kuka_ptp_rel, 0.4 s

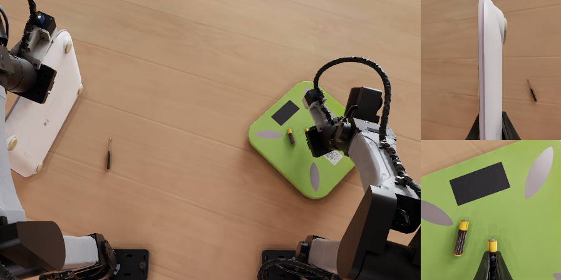R joints -16 85 45 -30 -18 -37, 307 -261 53, 40 21 -89, 41 -91 -3, 9. L joints 16 87 95 -72 1 37, 335 324 264, 43 10 -89, -30 -92 -25, 21. Camera -13 -12 849, 36 0 -93, 1 -100 0

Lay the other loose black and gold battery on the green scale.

R: PTP_REL {A1 -0.04, A2 -0.02, A3 -0.30, A4 0.36, A5 0.04, A6 0.07}
R: GRIP(0.0)
L: GRIP(0.0)
